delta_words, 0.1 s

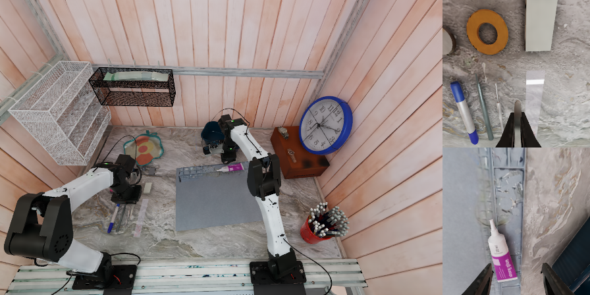R 51 777 583, -13 99 9, -15 -11 98, 56. L -334 799 358, 3 100 4, 100 -3 1, 7. Camera 853, 3 77 64, 100 -4 0

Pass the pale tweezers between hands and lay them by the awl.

R right 15 down 12 near 21 tipnear 6 ccw 6 tipright 9 open 1 L left 7 down 32 near 14 tipnear 4 tipleft 2 close 7
